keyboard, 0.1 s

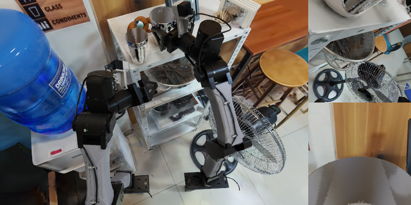R 22 381 521, -66 -6 75, 75 0 66, 80. L -40 483 332, 61 42 67, 70 -68 -21, 81. Camera 458, -2 87 50, 100 2 0

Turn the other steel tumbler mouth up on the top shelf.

R> x41
